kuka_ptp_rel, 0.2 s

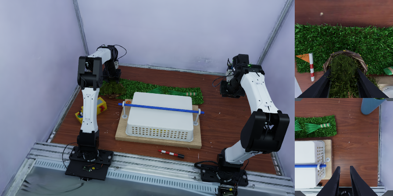R joints 2 74 76 -66 0 2, 292 -294 225, 43 0 -90, 0 -100 0, 26. L joints 2 128 109 -62 0 1, 470 321 73, 17 0 -99, 1 -100 1, 54. Camera -440 -13 882, 70 9 -71, 15 -99 1

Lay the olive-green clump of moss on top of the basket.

R: GRIP(26.3)
L: PTP_REL {A1 -1.77, A2 0.06, A3 7.45, A4 -7.02, A5 -0.27, A6 -1.83}
L: GRIP(48.5)
